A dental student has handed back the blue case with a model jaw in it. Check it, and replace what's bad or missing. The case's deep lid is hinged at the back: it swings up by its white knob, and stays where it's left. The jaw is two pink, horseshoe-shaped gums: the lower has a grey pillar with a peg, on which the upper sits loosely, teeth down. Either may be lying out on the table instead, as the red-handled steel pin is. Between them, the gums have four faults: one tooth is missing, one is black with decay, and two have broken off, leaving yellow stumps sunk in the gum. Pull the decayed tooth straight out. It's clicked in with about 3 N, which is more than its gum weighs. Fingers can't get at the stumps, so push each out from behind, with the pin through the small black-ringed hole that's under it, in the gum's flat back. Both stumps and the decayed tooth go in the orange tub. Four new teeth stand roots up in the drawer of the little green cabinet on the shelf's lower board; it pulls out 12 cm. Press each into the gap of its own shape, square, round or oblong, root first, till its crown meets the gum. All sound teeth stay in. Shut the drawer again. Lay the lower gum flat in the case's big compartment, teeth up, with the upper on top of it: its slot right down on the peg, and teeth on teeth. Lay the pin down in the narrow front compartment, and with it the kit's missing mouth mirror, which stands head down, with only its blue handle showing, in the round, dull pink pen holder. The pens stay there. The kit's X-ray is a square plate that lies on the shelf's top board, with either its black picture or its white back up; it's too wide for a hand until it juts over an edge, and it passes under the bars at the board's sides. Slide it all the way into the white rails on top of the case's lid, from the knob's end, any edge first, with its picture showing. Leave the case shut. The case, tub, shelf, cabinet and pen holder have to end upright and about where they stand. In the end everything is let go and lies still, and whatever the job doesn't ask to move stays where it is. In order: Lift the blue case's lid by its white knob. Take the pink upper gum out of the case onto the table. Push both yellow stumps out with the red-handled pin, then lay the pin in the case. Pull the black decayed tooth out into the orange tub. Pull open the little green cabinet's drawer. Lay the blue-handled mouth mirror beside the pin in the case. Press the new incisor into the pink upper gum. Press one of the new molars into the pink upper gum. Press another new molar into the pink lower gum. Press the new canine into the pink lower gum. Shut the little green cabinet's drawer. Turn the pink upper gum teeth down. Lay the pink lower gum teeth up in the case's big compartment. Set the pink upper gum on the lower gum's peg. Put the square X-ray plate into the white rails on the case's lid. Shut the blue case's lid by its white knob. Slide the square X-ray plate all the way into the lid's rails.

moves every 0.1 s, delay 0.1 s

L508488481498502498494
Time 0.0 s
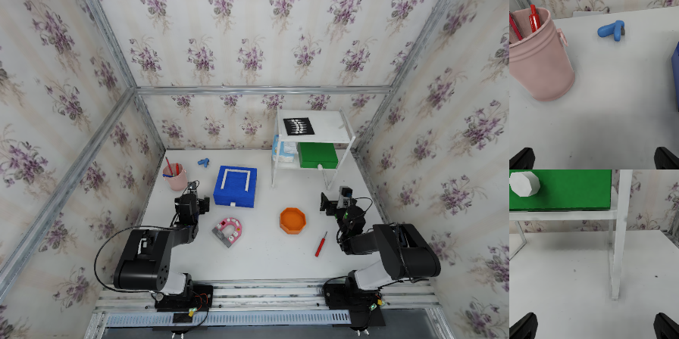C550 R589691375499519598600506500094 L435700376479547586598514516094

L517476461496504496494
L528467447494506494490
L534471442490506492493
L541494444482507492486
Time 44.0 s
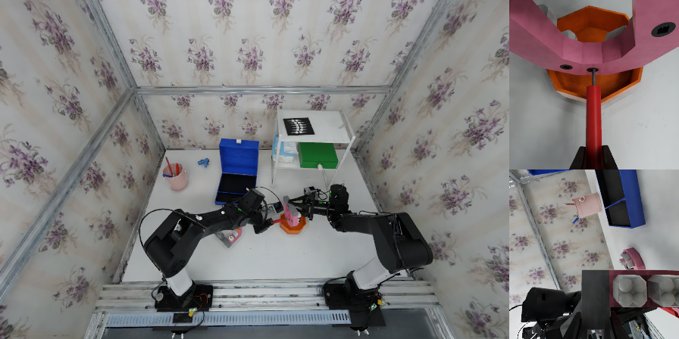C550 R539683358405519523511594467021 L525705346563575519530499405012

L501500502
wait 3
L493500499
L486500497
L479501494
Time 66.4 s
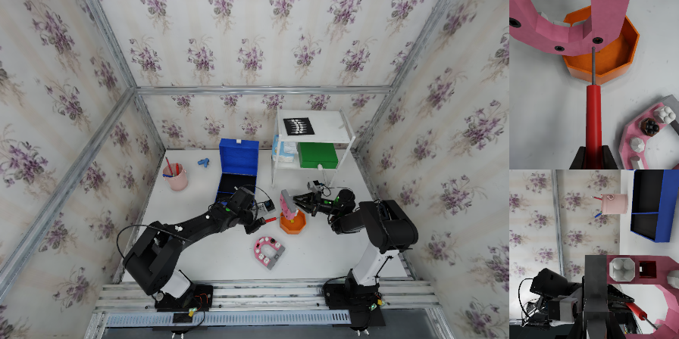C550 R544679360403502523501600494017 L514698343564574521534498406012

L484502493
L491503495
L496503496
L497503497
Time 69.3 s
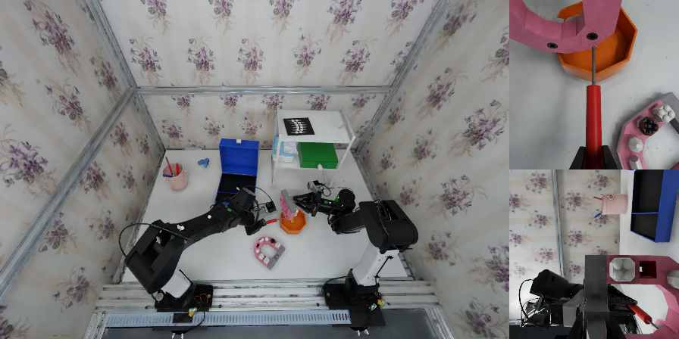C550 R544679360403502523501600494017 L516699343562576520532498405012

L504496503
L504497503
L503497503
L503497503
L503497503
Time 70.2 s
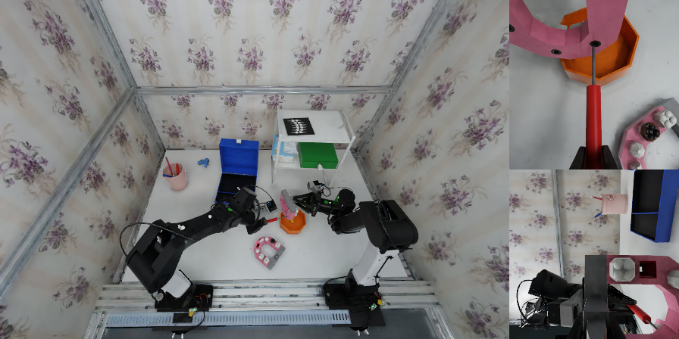C550 R544679360403502523501600494017 L517699343563575521533499406012

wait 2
L501500500
L503500500
L504501500
L504501501
L502501501
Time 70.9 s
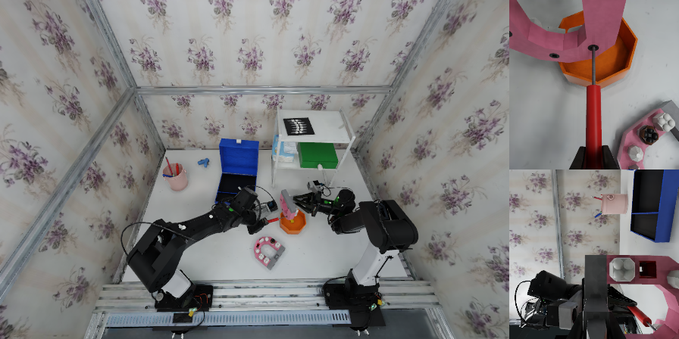C550 R544679360403502523501600494017 L518699343563575521533499406012

hold
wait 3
L503500501
L506500502
L509500503
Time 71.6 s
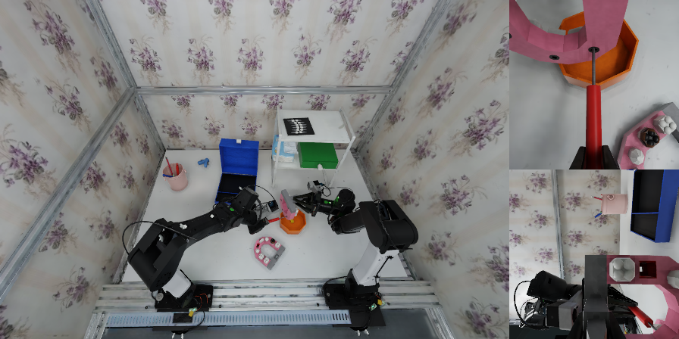C550 R544679361403502523501600495017 L519699344563575521533499406012

L509500503
L507500502
R498499498 L508499501
R498499498 L508499502
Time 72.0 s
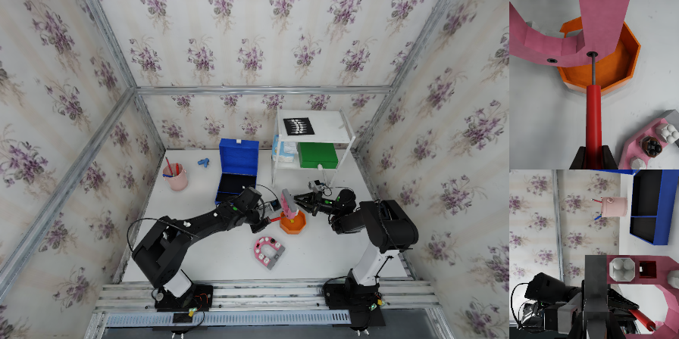C550 R545679361403502524501600495017 L521699345562575521533499406012

R499500498 L507499502
R499500499 L507499502
L508499502
L506499502
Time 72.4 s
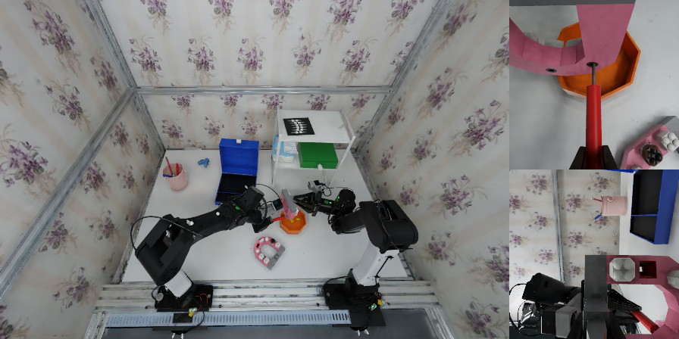C550 R544679361403502524501600494017 L523699345562575521533499406012

L504499501
hold
hold
hold
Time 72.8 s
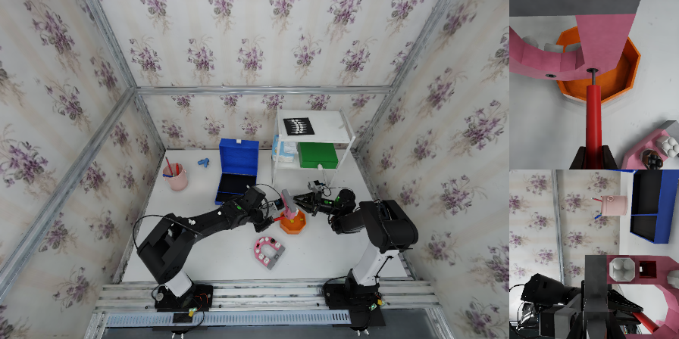C550 R544679361403502524501600494017 L524699345563575521533499406012

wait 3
L493500498
L485500495
L478500492
L473500489
R500487500 L467498487
R500475500 L463497485
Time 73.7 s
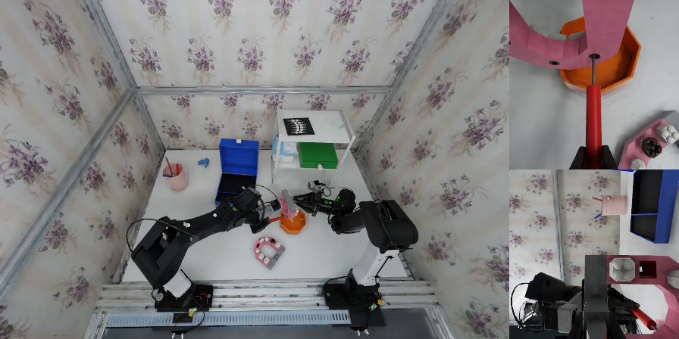C550 R544679361403502524501600494017 L519699344563575521534499406012

R500463500 L456481486500503500490
R500455501 L453465485500504500490
R500469502 L452475505503511501490
R500486502497500500490 L453490526505517503490
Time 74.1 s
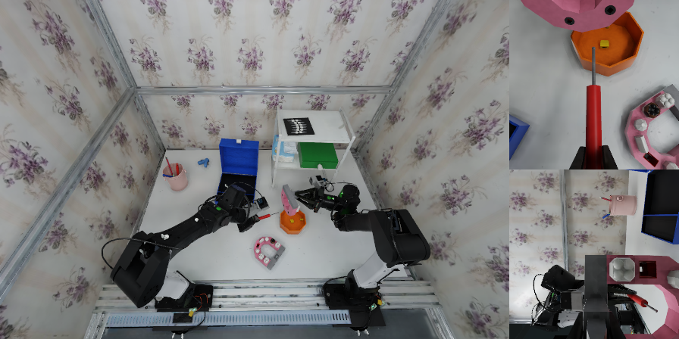C550 R544667360403501524500600498017 L505689345564572526535503406012

R500499502495500500490 L454508544506522504490
R500500502496500500490 L455517548507526505490
R500498502 L457515546509529503490
R500497502 L459509546511530501490
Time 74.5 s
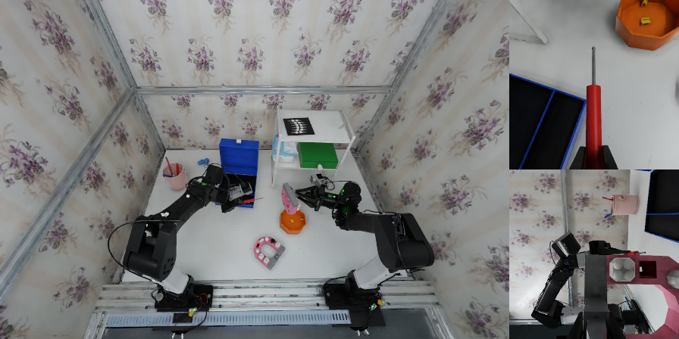C550 R544668360403502523501600494017 L486692371563574523519515403012

R500496502 L465507540510528500490
R500496501 L470509531508526500490
R501496500 L483519510503521499490
R500497500 L493528494499515498490
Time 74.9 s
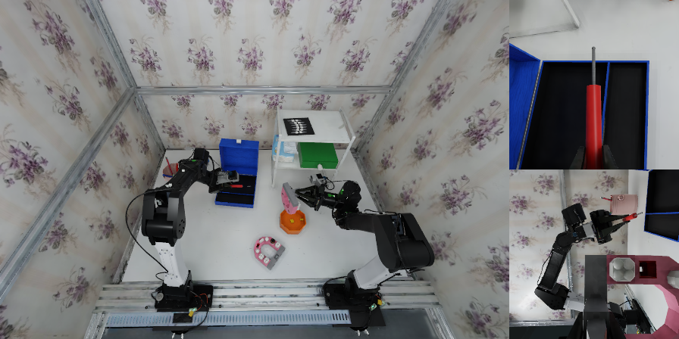C550 R544667361403502523501600493017 L476695388564574522500528404012

R501497500 L500524483496510497490
R501497500 L503515482495507496490
R501497499 L502508483494504496490
R500498499 L502507484493503496490
